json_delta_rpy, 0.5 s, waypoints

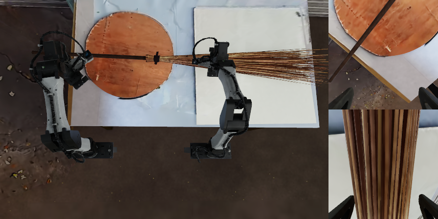R 453 -306 73, 42 -7 -90, 91 -1 42, 93. L 334 322 229, 28 -17 -94, -76 -64 -11, 94. Camera 8 18 1278, 16 -6 -99, 0 -100 6

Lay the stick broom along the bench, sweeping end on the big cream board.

{"right": {"position": {"x": 4.9, "y": -0.8, "z": -27.4}, "rotation": {"roll": 0.1, "pitch": 1.7, "yaw": 0.1}, "grip": 1.00}, "left": {"position": {"x": -0.2, "y": 0.0, "z": 0.1}}}
